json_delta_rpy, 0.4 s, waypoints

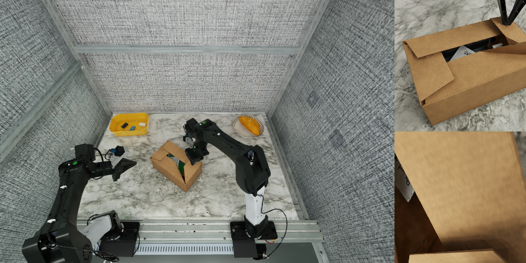R 275 -34 137, -15 27 -95, 50 -81 -31, 0. L 229 225 214, 44 -77 -47, -87 -50 0, 0. Camera -125 -52 873, 63 -1 -78, 0 -100 0

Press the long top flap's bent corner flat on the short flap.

{"right": {"position": {"x": -20.7, "y": 19.1, "z": 36.8}, "rotation": {"roll": 0.2, "pitch": -2.9, "yaw": 4.4}}, "left": {"rotation": {"roll": 0.0, "pitch": -0.1, "yaw": 0.0}}}
